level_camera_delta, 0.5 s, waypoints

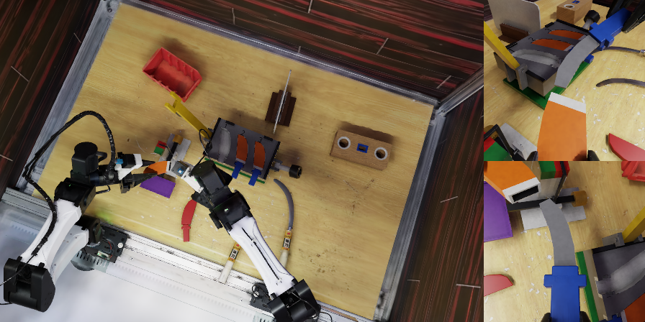R -105 1270 229, -35 81 47, 56 -23 80, 18. L -254 1308 258, 92 34 20, 23 -6 -97, 31. Camera 1469, 0 98 21, 100 0 0

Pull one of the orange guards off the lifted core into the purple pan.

R500493503502501501482 L493503502499495499469
